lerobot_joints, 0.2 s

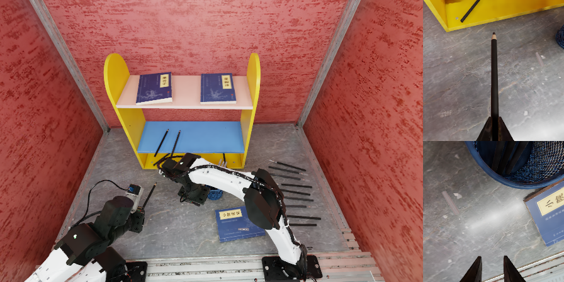R joints 58 122 107 -78 2 82, 218 27 106, 0 -8 -100, -41 -91 7, 23. L joints -37 28 30 -50 -15 -16, 176 227 146, 67 -18 -72, -27 -96 0, 7. Camera -125 -22 855, 66 -2 -75, -3 -100 0
{"right_j1.pos": 57.8, "right_j2.pos": 121.9, "right_j3.pos": 106.9, "right_j4.pos": -78.4, "right_j5.pos": 2.0, "right_j6.pos": 81.8, "right_grip.pos": 25, "left_j1.pos": -37.3, "left_j2.pos": 28.1, "left_j3.pos": 29.8, "left_j4.pos": -49.9, "left_j5.pos": -15.1, "left_j6.pos": -15.8, "left_grip.pos": 8}

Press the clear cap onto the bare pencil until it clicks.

{"right_j1.pos": 57.3, "right_j2.pos": 127.9, "right_j3.pos": 112.9, "right_j4.pos": -75.8, "right_j5.pos": 1.0, "right_j6.pos": 70.5, "right_grip.pos": 24, "left_j1.pos": -37.3, "left_j2.pos": 28.1, "left_j3.pos": 29.8, "left_j4.pos": -49.9, "left_j5.pos": -15.1, "left_j6.pos": -15.8, "left_grip.pos": 0}
